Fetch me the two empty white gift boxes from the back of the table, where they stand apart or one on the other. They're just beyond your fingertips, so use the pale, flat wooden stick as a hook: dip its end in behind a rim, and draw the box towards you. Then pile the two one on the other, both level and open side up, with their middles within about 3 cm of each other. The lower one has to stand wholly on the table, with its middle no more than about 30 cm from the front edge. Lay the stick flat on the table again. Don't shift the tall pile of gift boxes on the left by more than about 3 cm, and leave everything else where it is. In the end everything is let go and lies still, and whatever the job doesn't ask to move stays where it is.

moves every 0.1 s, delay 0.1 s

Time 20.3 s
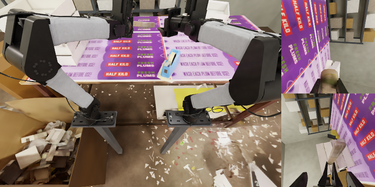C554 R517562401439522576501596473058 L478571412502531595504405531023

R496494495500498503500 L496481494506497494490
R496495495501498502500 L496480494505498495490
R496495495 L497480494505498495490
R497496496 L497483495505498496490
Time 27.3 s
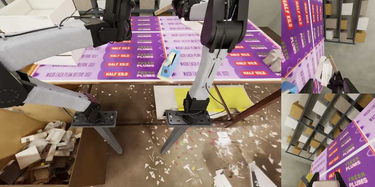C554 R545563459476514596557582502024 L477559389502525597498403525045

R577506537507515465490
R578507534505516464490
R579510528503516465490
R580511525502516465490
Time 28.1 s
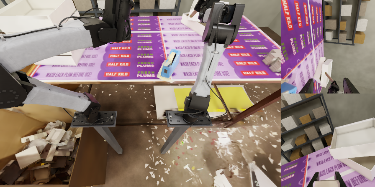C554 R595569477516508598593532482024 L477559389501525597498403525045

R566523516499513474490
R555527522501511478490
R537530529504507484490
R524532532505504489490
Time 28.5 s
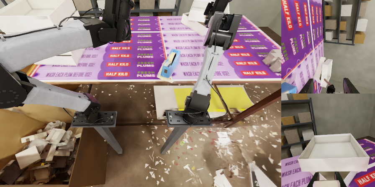C554 R616575483531499595595509470024 L477559388501525597498403525045

R515527526505502493490
R511519518504501495490
R507509510503501497490
R505503504
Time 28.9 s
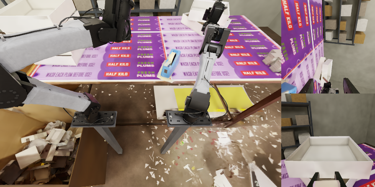C554 R620583491532492594595504468024 L477559388501525597498403525045

R504504502
R504507502
R503508502
R503511502
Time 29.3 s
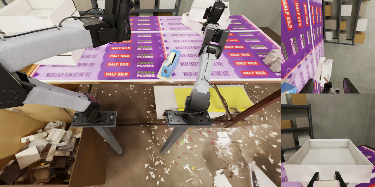C554 R620581492532489594595504468024 L477559388501525597498403525045

R503513502
R503511501
R502503500
R502497499
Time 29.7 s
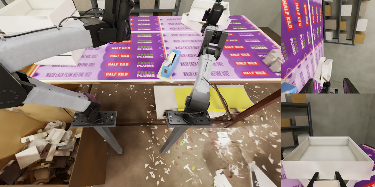C554 R620585493532491594595503468024 L477559388501525597498403525045

R502495499
R501496499
R501498499
hold
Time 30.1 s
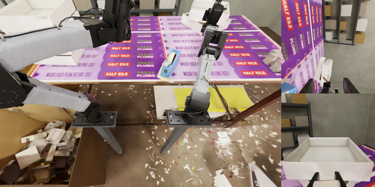C554 R620584493532490594595503468024 L477559388501525597498403525045

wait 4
R501506500
R502512501499500500490
R503521502498500500490
R504531504497500501490
R505537503495500502490
R505536502494500503490
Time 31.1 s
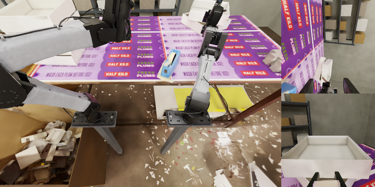C554 R622588493533492594594503467024 L477559388501525597498403525045

R507522494488501505490
R509513487482502508490
R512501474476503510490
R519483463475505511490
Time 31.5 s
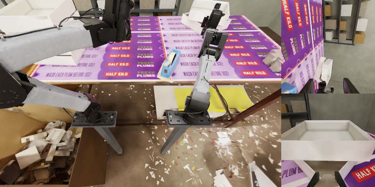C554 R622599491532511594594503467024 L477559388501525597498403525045

R525478454477507510490
R529477450480508509490
R529481449483509508490
R528483449485509507490
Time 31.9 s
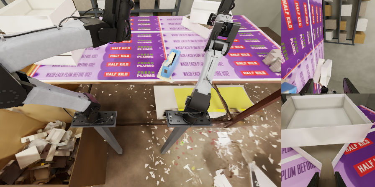C554 R627597478532544584593505462024 L477559388501525597498403525045

R527486448487509505490
R527488446488510504490
R526493443490510504490
R525497441490511503490
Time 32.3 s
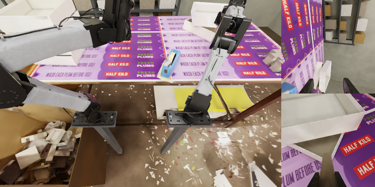C554 R632595465532558575590506457024 L477559388501525597498403525045

R523500440491511503490
R521502439492511502490
R520504437493511501490
R520505437494512500490
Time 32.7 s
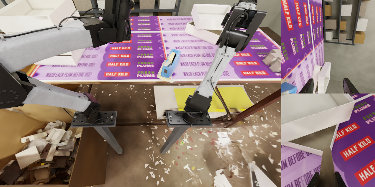C554 R636594449534564569587506451024 L477559388501525597498403525045

R519506439495511500490
R510498447499508499490
R502487452501506498490
R501482453502506498490
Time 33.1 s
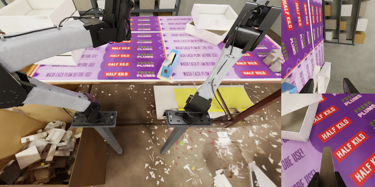C554 R644600430541570559579504439024 L477559388501525597498403525045

R502483452503507498490
R503487451502507498490
R502491451501507499490
R502492453501507499490
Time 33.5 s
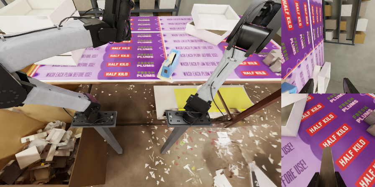C554 R647597414547569556574504433024 L477559389501525597498403525045

R502492458502507499490
R501492461502506498490
R500493467502505498490
R498494471501505499490
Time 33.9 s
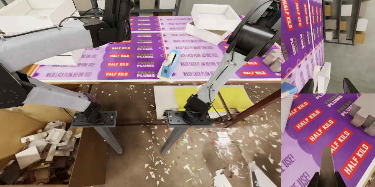C554 R649597400552568552568504427024 L477559389501525597498403525045

R497494479501503499490
R497494485
R496495490
R495496494
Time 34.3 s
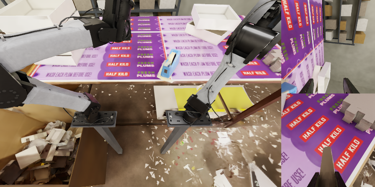C554 R651596394554568549565503424024 L477559389501525597498403525045

R494495497
R494494499
R494494499
R494494499
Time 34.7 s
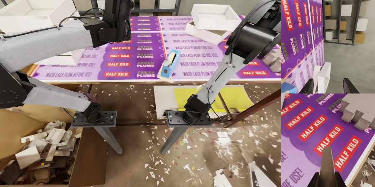C554 R651596393554568549565503424024 L477559389501525597498403525045

R495495499
R497497500
R498500501
R499502501
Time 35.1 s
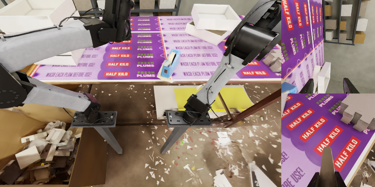C554 R650595392555567550565503424024 L477559389501525597498403525045

R499502501
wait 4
R500494516504503504490
R501488531507506508490
R503477553513511513490
R503472571518515516490
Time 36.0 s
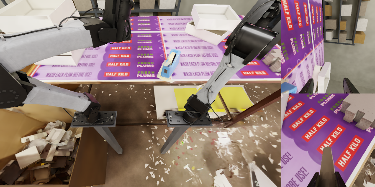C554 R649593397552569551563508423024 L477559389501525597498403525045

R496474577520519520490
R491477577521522522490
R485482575522524523490
R480485573522524523490
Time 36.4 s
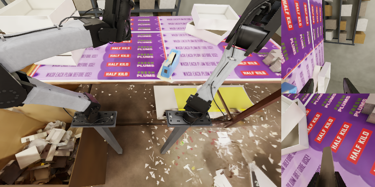C554 R645583422545569556550533420024 L477559389501525597498403525045

R481496566520521521490
R484504562518518518490
R493515553515513513490
R501521547512509509490
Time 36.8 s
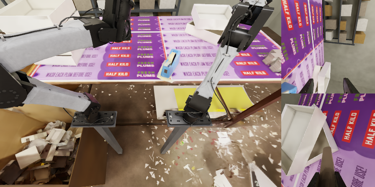C554 R636579444540566564529557423024 L477559389501525597498403525045

R505521535508506505490
R505516526506504503490
R502509516504502502490
R500503512503502501490
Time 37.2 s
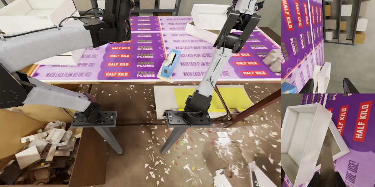C554 R637585453539564567521564426024 L477559389501525597498403525045

R499501509
R498504508
R498509507
R498509507
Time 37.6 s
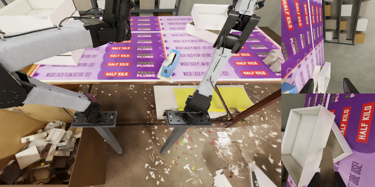C554 R638583454540562568521566428024 L477559389501525597498403525045

R498509506
R499506503
R501502500
R502498498
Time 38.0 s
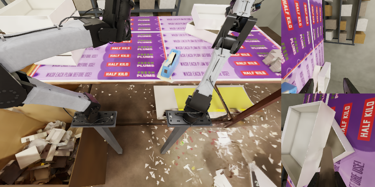C554 R636586456539562568520566428024 L477559389501525597498403525045

R503498498
R502498498
R502498499
R501498499
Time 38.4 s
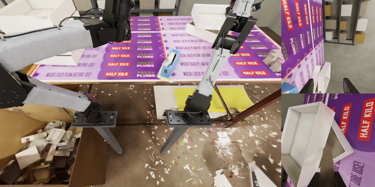C554 R637586456539562568520566428024 L477559389501525597498403525045

hold
hold
hold
R501507501
R502512503
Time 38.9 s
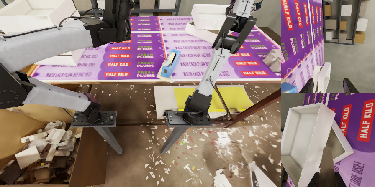C554 R637585456540562568520566428024 L477559389501525597498403525045

R503523504497500500490
R503532504495500501490
R504538506495501501490
R504541507495501501490
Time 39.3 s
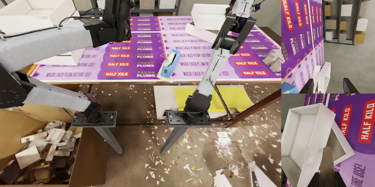C554 R638588458541561568520566428024 L477559389501525597498403525045

R502535502494501501490
R500530497492501501490
R498522488490501500490
R497516481489502500490
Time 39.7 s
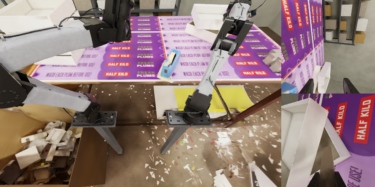C554 R639596458542564564518563425024 L477559389501525597498403525045

R496510475487502500490
R497500468486503499490
R498494461485504499490
R501495457483505498490
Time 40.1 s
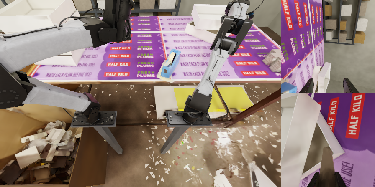C554 R637599455541570558517557419024 L477559389501525597498403525045

R504496454481506498490
R506498451480507497490
R508499450479508496490
R510501447479508496490
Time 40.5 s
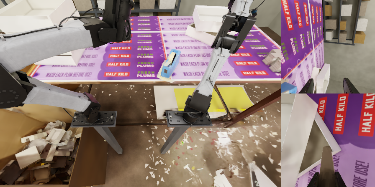C554 R635596446541577548514547413024 L477559389501525597498403525045

R511502445478508496490
R512503444477509496490
R513504441476509496490
R515505441477509495490
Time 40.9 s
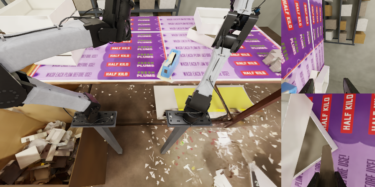C554 R633595436543583535511534406024 L477559389501525597498403525045

R516505440477509495490
R516505437476509496490
R517505435477509496490
R517505434479509496490
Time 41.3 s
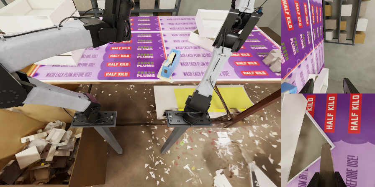C554 R633595426545586522508520402024 L477559389501525597498403525045

R516505431481508496490
R516503431484507496490
R515503433486506497490
R514503435488505497490
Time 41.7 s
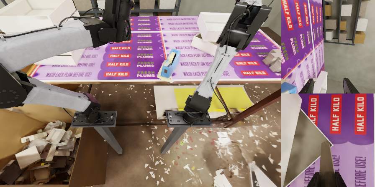C554 R635595414547587512505511401024 L477559389501525597498403525045

R511503442489504498490
R509503446489504498490
R508503455490503498490
R507504461491503499490
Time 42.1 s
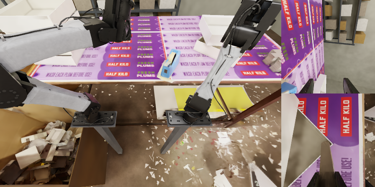C554 R636595403548587509503509400024 L477559388501525597498403525045

R506504467491503499490
R506504471492503499490
R506504472492504499490
R506504472492504499490
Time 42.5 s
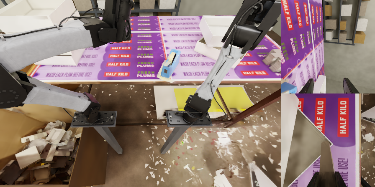C554 R637595401548587509504508400024 L477559388501525597498403525045

R506504473492504499490
R506504472492504499490
R506504476492504499490
R505503482493503499490
